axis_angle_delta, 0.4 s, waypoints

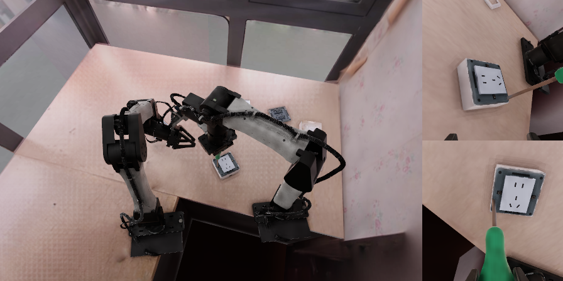R 177 -16 209, -1 -1 -100, 46 -89 1, 25. L 264 72 127, -28 -89 -36, -75 -3 66, 50. Camera -142 23 865, 48 -3 -88, -10 -99 -2

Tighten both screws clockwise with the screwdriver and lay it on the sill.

right position: -0.1 0.2 -0.1; rotation: 0.02 -0.02 -1.00 40.0; gripper: 0.0
left position: 0.0 0.0 0.0; rotation: 0.73 -0.11 -0.67 0.3; gripper: 5.0
